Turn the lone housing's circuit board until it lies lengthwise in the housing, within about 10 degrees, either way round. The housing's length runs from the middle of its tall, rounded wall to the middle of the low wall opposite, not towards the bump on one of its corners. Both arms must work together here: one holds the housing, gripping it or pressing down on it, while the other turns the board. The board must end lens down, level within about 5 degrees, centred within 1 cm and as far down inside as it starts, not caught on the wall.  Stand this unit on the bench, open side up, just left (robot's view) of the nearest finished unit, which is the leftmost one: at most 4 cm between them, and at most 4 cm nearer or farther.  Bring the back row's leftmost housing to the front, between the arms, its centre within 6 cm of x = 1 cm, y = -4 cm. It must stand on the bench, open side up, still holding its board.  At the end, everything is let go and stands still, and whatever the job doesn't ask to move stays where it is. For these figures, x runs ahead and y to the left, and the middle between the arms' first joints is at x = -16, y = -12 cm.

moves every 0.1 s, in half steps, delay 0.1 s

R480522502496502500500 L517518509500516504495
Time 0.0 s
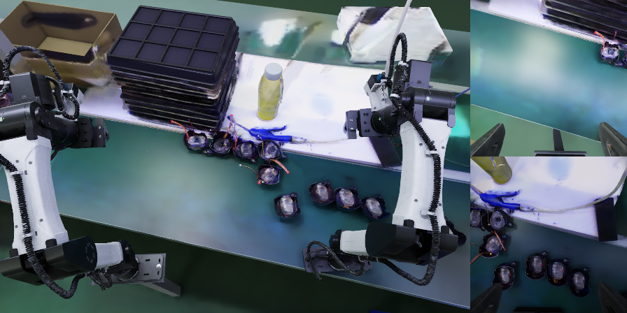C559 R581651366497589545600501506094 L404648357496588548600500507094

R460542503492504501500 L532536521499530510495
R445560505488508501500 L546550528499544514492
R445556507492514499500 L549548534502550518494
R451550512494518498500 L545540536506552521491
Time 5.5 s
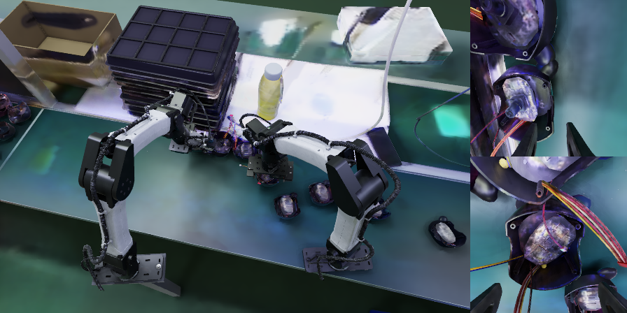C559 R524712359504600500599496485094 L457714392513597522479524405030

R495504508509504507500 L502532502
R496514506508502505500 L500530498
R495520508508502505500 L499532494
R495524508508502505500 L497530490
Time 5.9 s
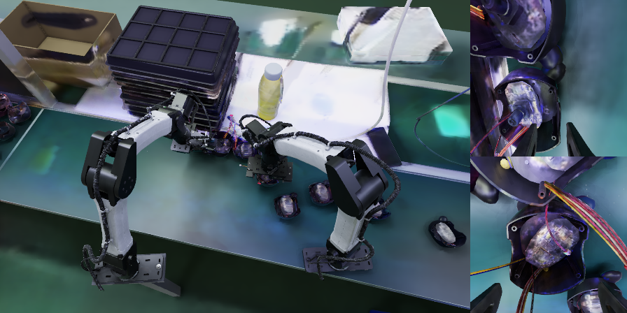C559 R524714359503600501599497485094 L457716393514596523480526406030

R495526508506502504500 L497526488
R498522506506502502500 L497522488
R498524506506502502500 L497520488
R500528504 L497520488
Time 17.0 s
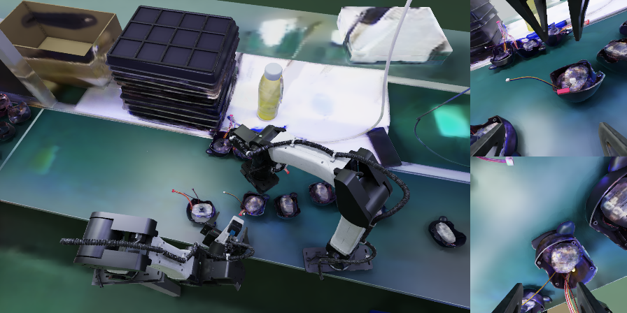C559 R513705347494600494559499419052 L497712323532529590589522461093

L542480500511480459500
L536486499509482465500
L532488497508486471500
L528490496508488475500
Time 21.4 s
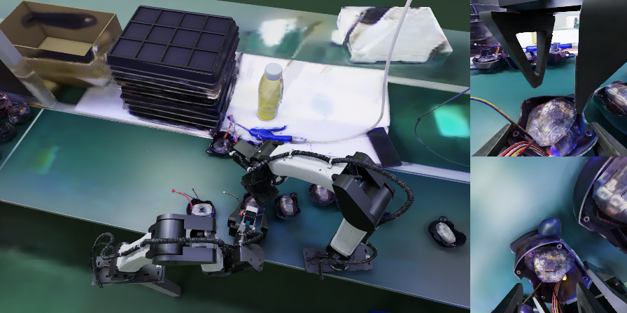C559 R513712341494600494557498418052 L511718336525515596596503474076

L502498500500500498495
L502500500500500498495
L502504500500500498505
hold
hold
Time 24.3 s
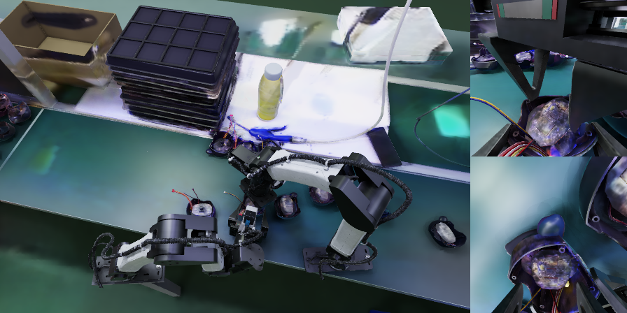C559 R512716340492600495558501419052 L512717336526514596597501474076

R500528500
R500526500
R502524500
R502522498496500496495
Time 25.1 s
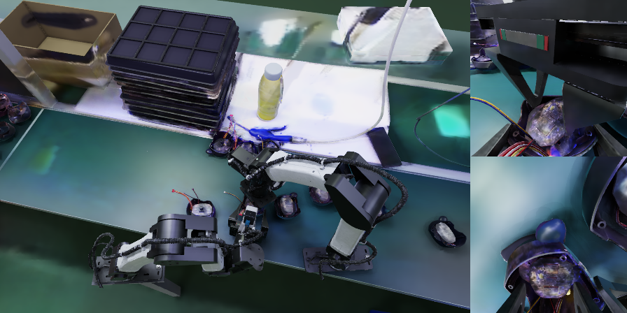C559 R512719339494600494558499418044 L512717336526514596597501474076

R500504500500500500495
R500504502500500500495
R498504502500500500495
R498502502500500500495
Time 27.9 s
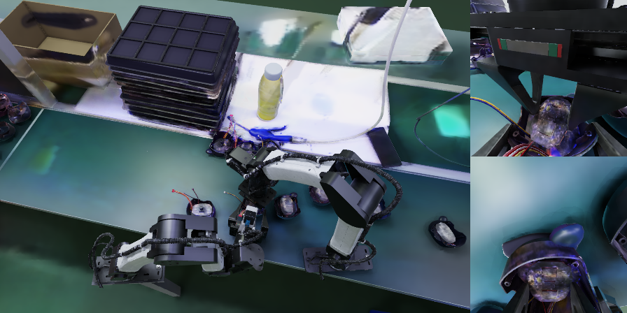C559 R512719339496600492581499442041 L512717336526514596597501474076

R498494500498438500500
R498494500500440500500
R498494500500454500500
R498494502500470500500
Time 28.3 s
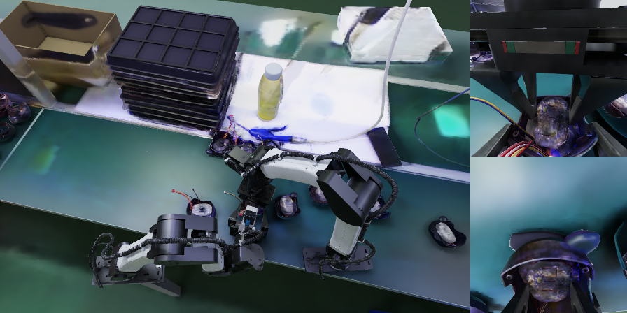C559 R512719339498600491593499464041 L512717336526514596597501474076

R498494502500482500500
R498494502500488500500
R498494502500492500500
R498494502500494500500
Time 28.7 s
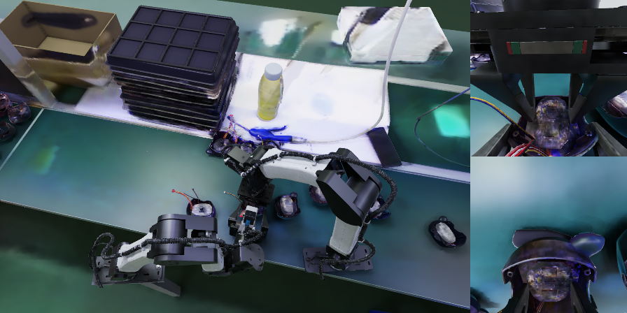C559 R512719339498600491595499469041 L512717336526514596597501474076

R498494502
R498494502
R498494502
R498494502
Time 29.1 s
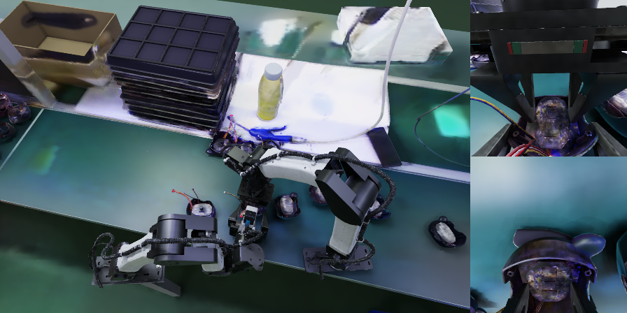C559 R512719339499600490596499471041 L512717336526514596597501474076

R498494502
R498494502
R498494502
R498494502
R498494502
R498496502
hold
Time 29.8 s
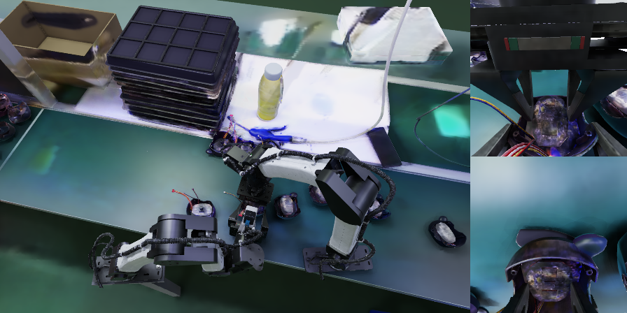C559 R511719340498600491596499472041 L512717336526514596597501474076

hold
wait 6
R502504498 L500500500500500500507
R502506498
R502506498500500500517
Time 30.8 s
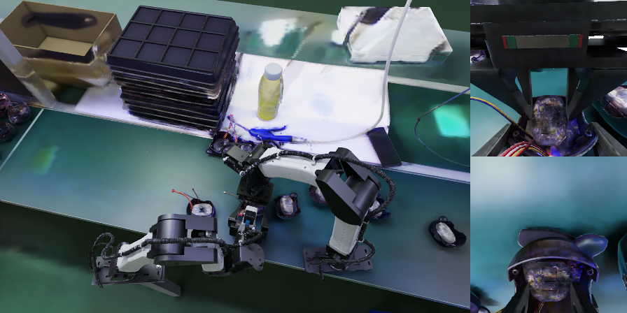C559 R511719340498600491596499472041 L512717336526514596597501474076

R502506498500500500517
R502506498500500500510
R502506498
R502506498
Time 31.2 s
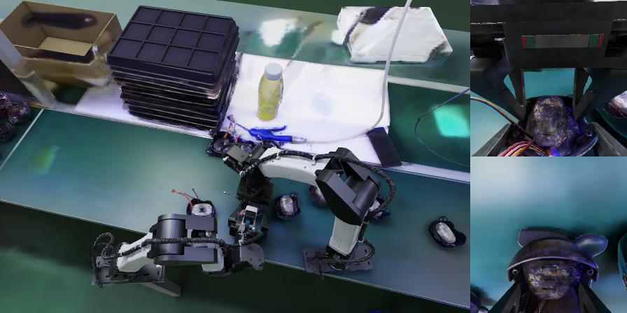C559 R511719340498600491596499472057 L512717336526514596597501474076

R502506498
R502494500
R500480502
R501456508 L500500500500500500515
R503432510 L500500500500500500515
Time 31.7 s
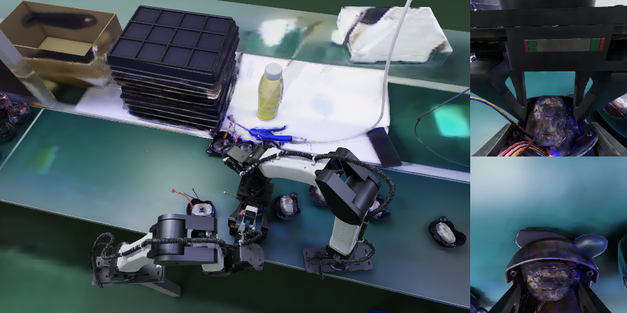C559 R512719340498600491596499472057 L512718336526515595596502473081

R504414518 L500496500500500500509
R512408521 L510478501501500492500
R518408524 L503466482501500492500
R522410520 L497452464501500492500
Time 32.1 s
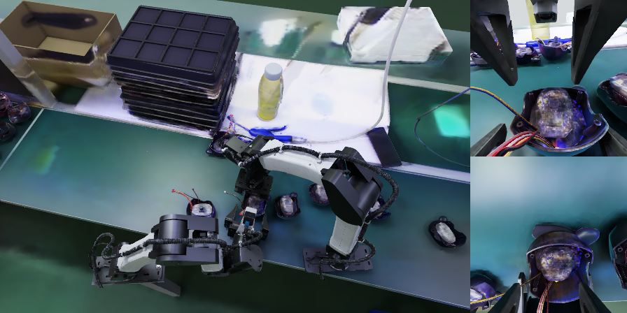C559 R510709344497600492596501470057 L510721336526516595596504473090

R521432510 L490430455501500494500
R520452500496496496500 L483412458503496490500
R519470492496496496500 L480412476505492490500
R515474493 L475424488505488492500
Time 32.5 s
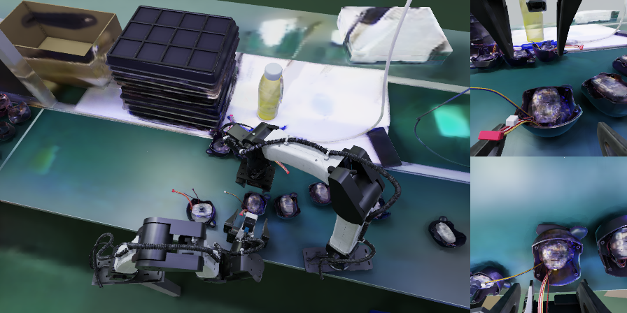C559 R512703345498600490596499471057 L511712328530517594595503469090

R508474499 L472438494504490496500
R506474501 L474442494504490496500
R506476501 L478444494506492495500
R504482500 L482448497507492493500
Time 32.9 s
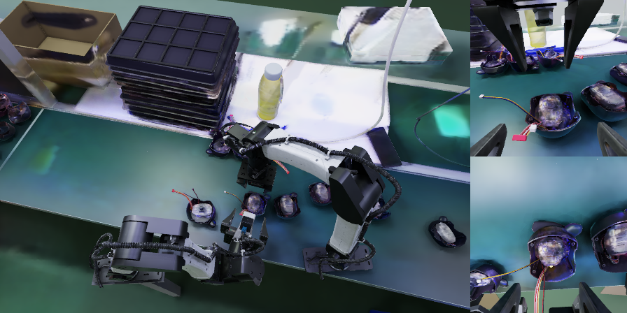C559 R512701345499599490596499472057 L508707327529518594595504470090

R504490500 L484450497507492493500
L486450497507492493500
L486446497505492490500
L486446497505492490500
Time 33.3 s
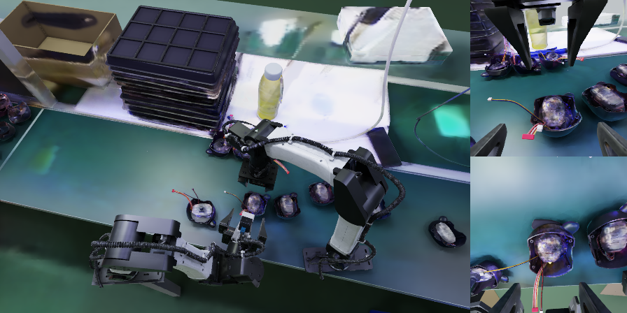C559 R513700345498600490596499472057 L507705326529519594595506470090

L488450499505492488500
L492454499507492489500
L494460501507492489500
L496460502507492489500
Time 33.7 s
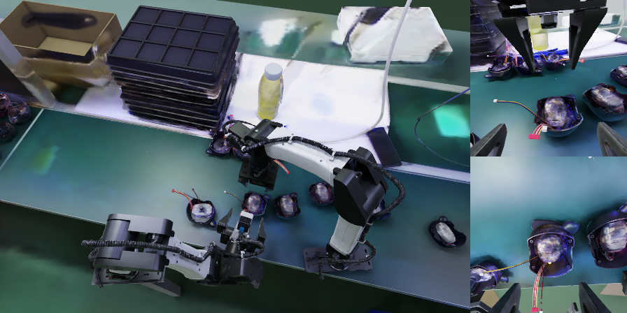C559 R513700345498600490596499472057 L506703326528519594595506470090

L496460502505492488500
L496462502505492488500
L498464500505494488500
L502474500503496490500
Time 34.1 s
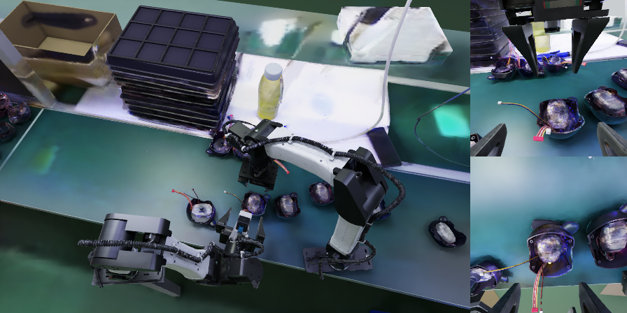C559 R513700345498600490596499472057 L505701326527517595596504472090

L504484500503498492500
L506490501
L508492499
L508494499
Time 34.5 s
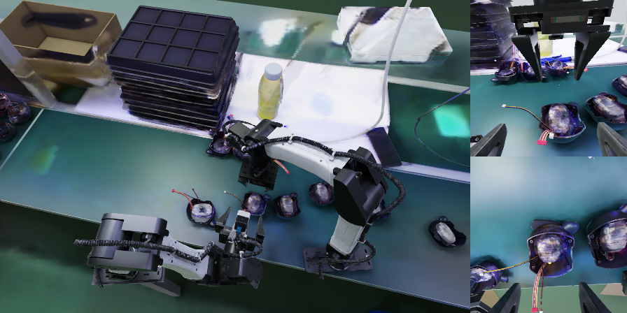C559 R513700345498600490596499472057 L505699326526515596596503474090

L506496499
L506496499
L504498498
hold
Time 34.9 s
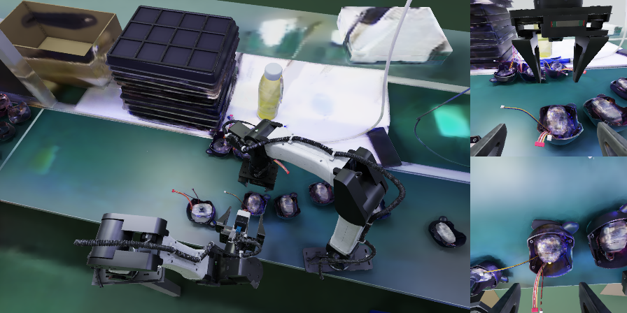C559 R513700345498600490596499472057 L506698326526514595596501474090

hold
hold
hold
R497518494 L508530499
R495534488 L514558495
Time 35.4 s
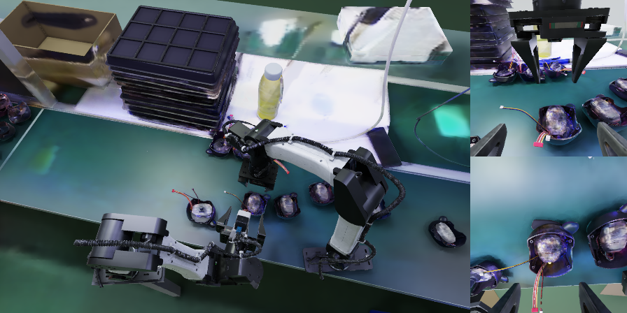C559 R513700345498600490596499472057 L506698326526514595596500473090

R494550479 L520582496
R498562472 L518596500
R493562469500502500495 L515582517
R490560473500502500495 L515566531
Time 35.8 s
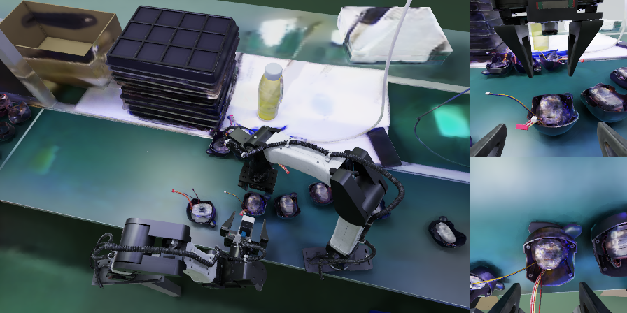C559 R513707343499600490596498472055 L509710325527514595596503473090

R492544481 L512544529
R491538489 L513534537
R493538493 L515528537
R497536492 L513530531496504502500
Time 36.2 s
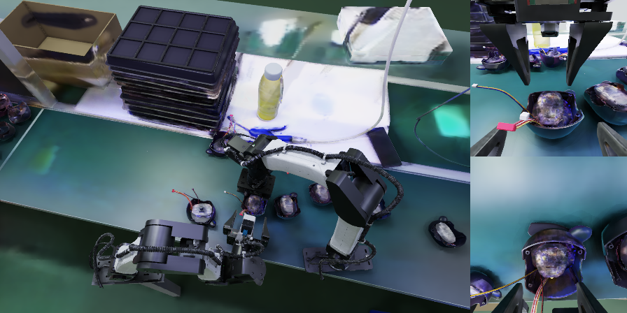C559 R511710342496600492596501471053 L510713330525512596597500475090

R501540486 L511532531496506506500
R505540484496500496500 L512530527496506506500
R507540483494500496500 L512532527495506508500
R505534482494500496500 L506534521497506508500
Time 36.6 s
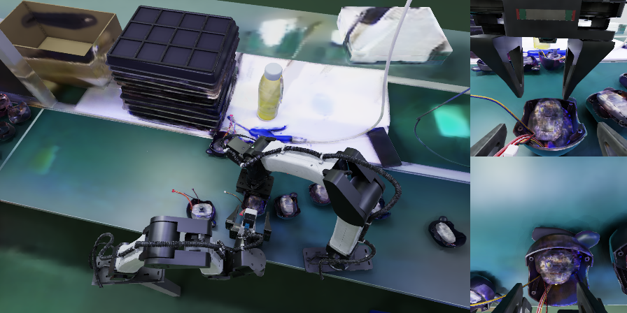C559 R511713343496600493596502471053 L512713334524512596597499476090

R505534484494500496500 L505534512497506508500
R507536483495500494500 L501532508497506508500
R510538481495500494500 L501530506495506508500
R510540481495500494500 L501530506496506506500
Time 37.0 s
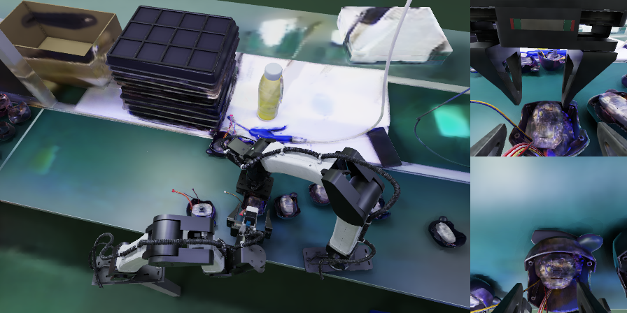C559 R511714343496600493596502471053 L512714335525512596597499475090

R510536481495500494500 L499530506495506508500
R507534483495500494500 L499526506496504506500
R508532481495500494500 L498518504498504504500
R510532481495500494500 L498510500
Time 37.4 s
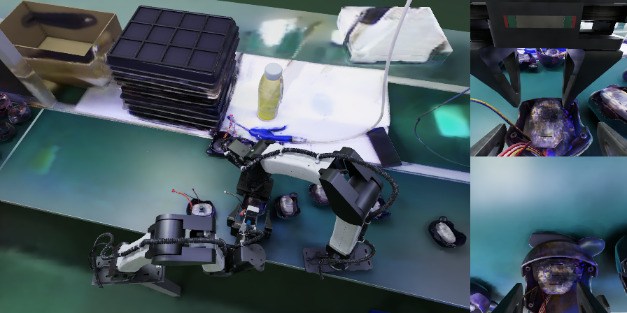C559 R511716343496600493596502471053 L513717336526514595596501473090

R510530481495500494500 L496506500
R510528481495500494500 L496504500
R510526481495500494495 L494502499500498502495
R510526481495500494495 L494502499500498502495
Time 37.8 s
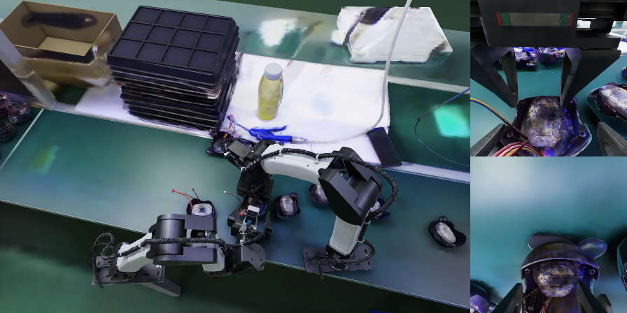C559 R511717343495600493596502471050 L513717335527515595596500472089

R510526481495500494495 L494502499500498502495
R509520485494500496495 L494502499500498502495
R505512490498500498495 L494502499500498502495
R502508494498500500495 L496502500500500502495
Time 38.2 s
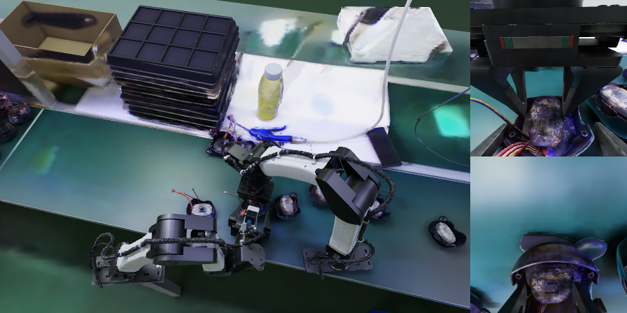C559 R512719341498600492596499471043 L513717336527515595596501473082

R501506494498500500495 L498502500500500502495
R498506496498500500495 L498502498500500502495
R498506496498500502495 L500502498500500502495
R498506496498500502495 L502500498500502500495
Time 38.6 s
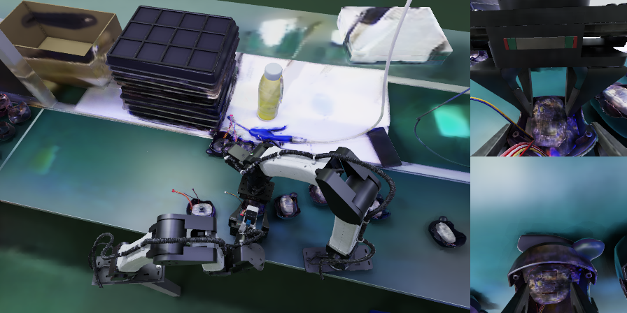C559 R512719341499600492596499471040 L512717336526515595596501474077

R498506496498498502508 L502500498500502500495
R498506496 L502502498500502500495
R498506496 L502500498500502500508
R498506496
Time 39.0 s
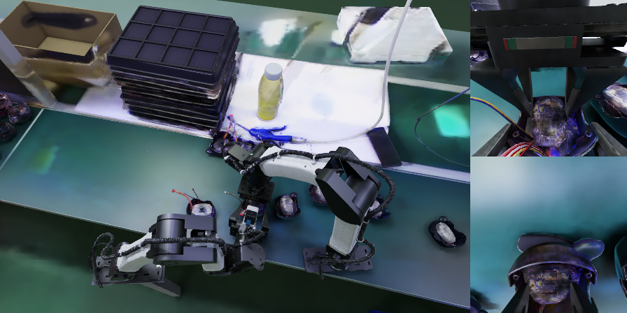C559 R512719341499600492596499471040 L512717336526515595596501474076

R498506496
R498506496
R498506496
R498506496
R498506496
R498506496
R498506496
R498506496
R498506496
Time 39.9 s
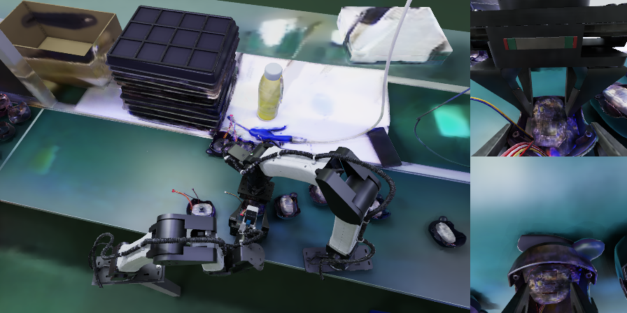C559 R512719341499600492596499471040 L512717336526515595596501473076

R498506496
R498506496
R501504494
R503502492
R503502492
R505502490
R505502490
R505502490
R505502490
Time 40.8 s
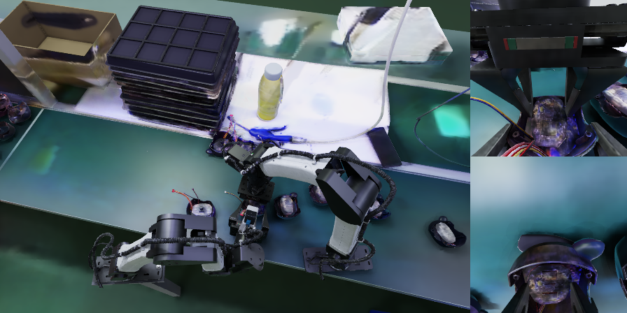C559 R512719341498600492596499471040 L512717336526515595596501473076

R505502490
R505502490
R505502490
R503502490
R505502490
R505502490
R505502490
R505502490
R505502490
R503502490
R505502490
R503502490
R505498492
R505496492
R505494492
R505494492
R504494494
R505494492
R505494492
R505494492
R504494494
R504494494
R505494492
R505494492
R505494492
R505494492
R505494492
R505494492
R505494492
R504494494
R505494492
R505490492
R503486490
R505486492
R504486494
R504486494
R505486492
R505486492
R505486492
R504486494
R505486492
R504488494
R502488494
R500488496
R498490500
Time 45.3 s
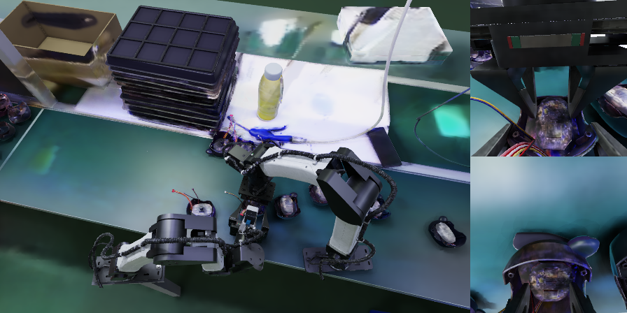C559 R513718340500600491596498471039 L512717336526514595596501473077

R496492502
R496496504
R496498504
R496498504
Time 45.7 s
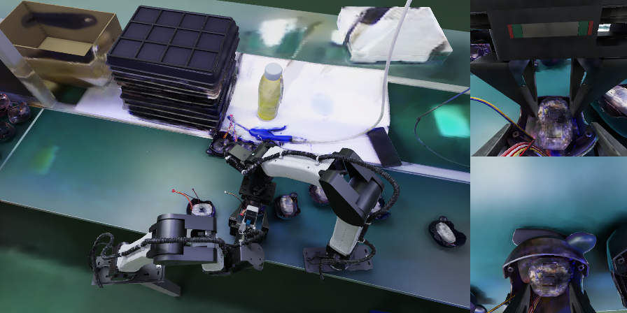C559 R513717340499600490596498472039 L512717336526514595596501473077

R496498504
R496498504
R496498504
R496498504
R496500504
R496498504
R496500504
R496500504
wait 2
R499480506500502500514 L500500500500500502515
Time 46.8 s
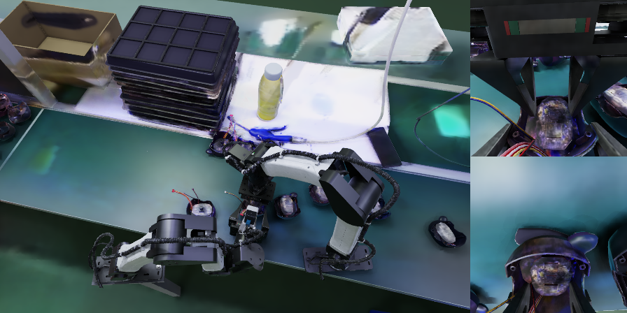C559 R513717340498600491596499472039 L512717336526514595596501473077

R501460510500502500512 L500500500500500500515
R505440514500500498509 L498500500500498500509
R515430515
R525424516497500494506 L492486481
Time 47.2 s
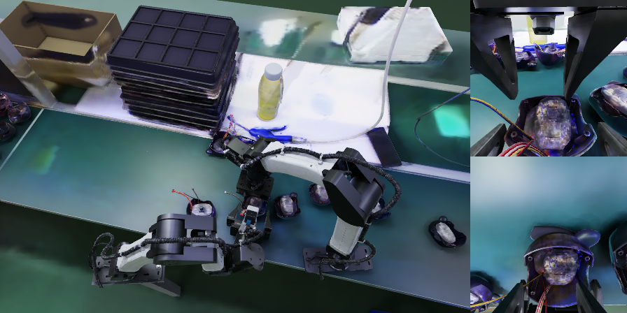C559 R510710343496600493596502471053 L513718336527515595596501472091

R531422517495500494500 L485474465
R530448506495500492500 L476448456
R529474494493498491500 L469424459
R525496484493498491500 L462422475502492498500
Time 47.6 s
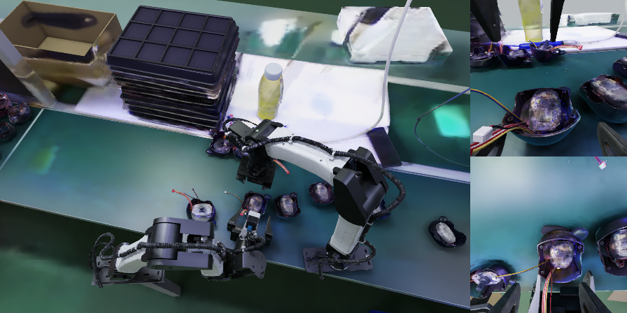C559 R511700347495600493596503471057 L514713329531516594595500469091

R519500488495498494500 L457438488504490502500
R515500491496500496500 L454456494505490508500
R515500493 L456464494505490510500
R512502495 L462462495505490506500
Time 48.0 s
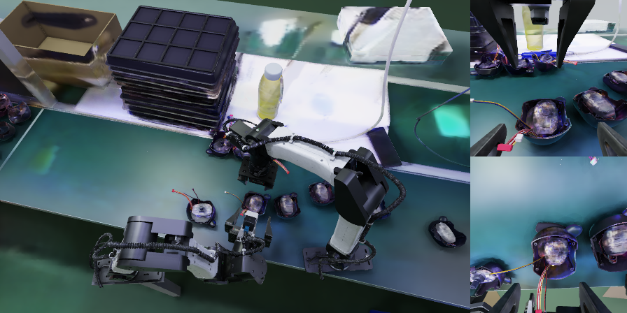C559 R513700346497600492596500472057 L512706327530516594595500470091

R508502495 L464464495504492504500
R506502497 L468464497504492502500
R504504496 L468466497504492502500
R504506496 L470466497506492501500
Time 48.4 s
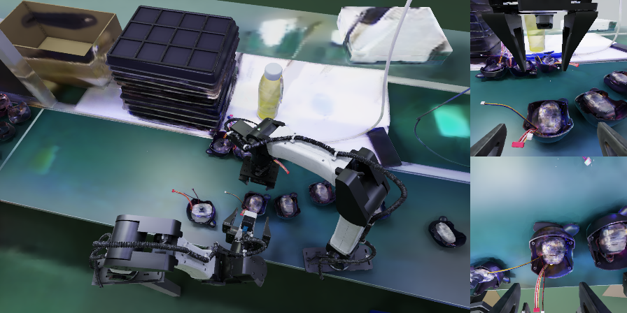C559 R513699346497600491596500471057 L510703326529517594595501470091

R504506496 L472464498506492501500
R502504498 L474466500506492501500
L476470502506492501500
L478474502506492499500
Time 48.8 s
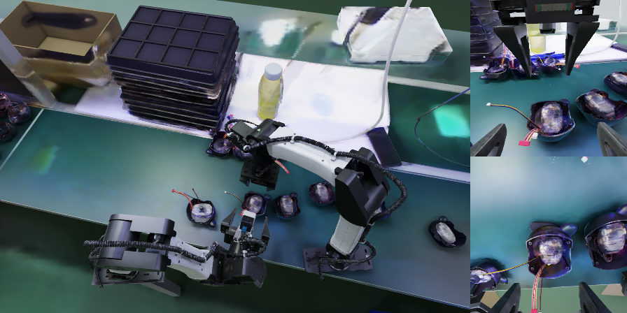C559 R514700346498600491596499471057 L509701326529517594595502470091

L480476500506492499500
L480476500506492497500
L480476502506492497500
L482478502504494496500
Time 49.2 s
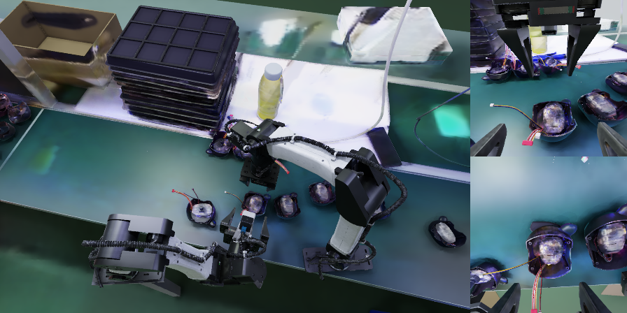C559 R514700346498600491596499471057 L508700325528516595596502471091

L486486503
L488498501
L492506499
L496508500
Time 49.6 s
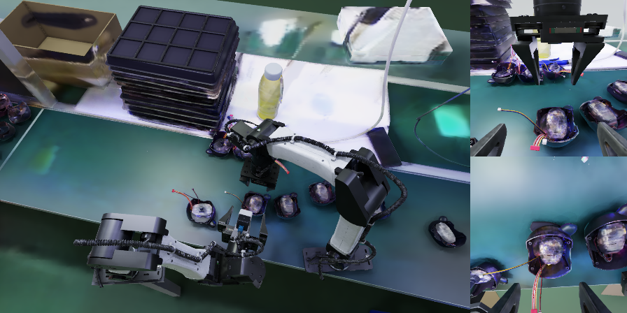C559 R514700346498600491596499471057 L507698326526514596596501474091

L500504500
hold
hold
hold
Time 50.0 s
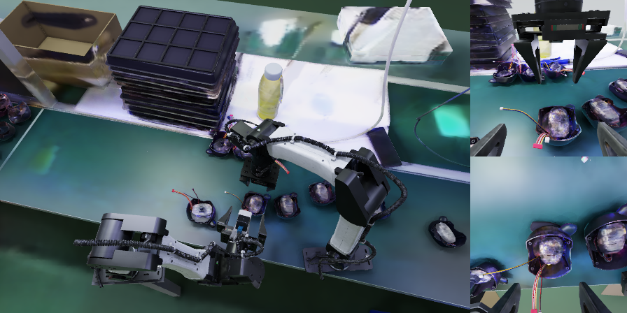C559 R514700346498600491596499471057 L506698326526514596596501474091

hold
hold
hold
hold
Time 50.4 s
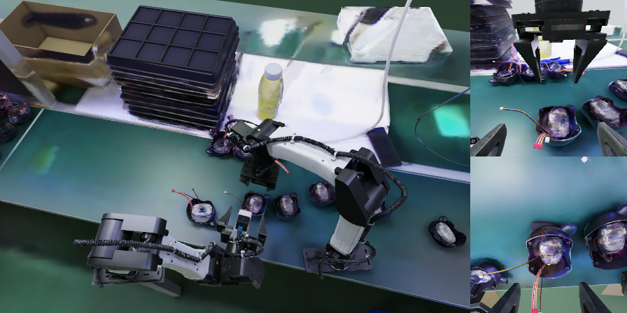C559 R514700346498600491596499471057 L506698326526514596596501474091

hold
hold
hold
hold
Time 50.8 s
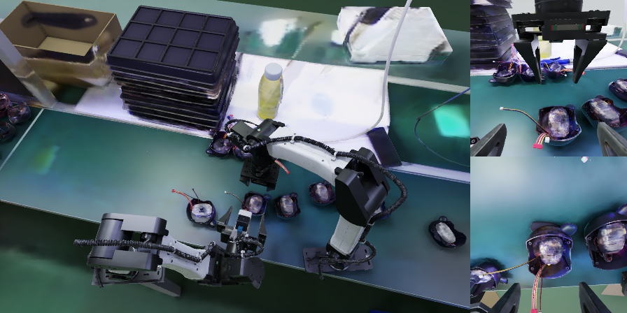C559 R514700346498600491596499471057 L506698326526514596596501474091

hold
hold
hold
hold
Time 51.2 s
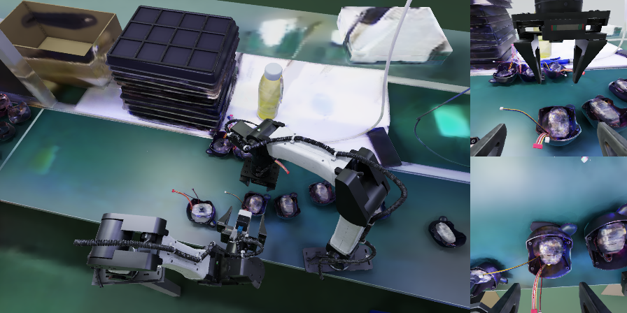C559 R514700346498600491596499471057 L506698326526514596596501474091

done
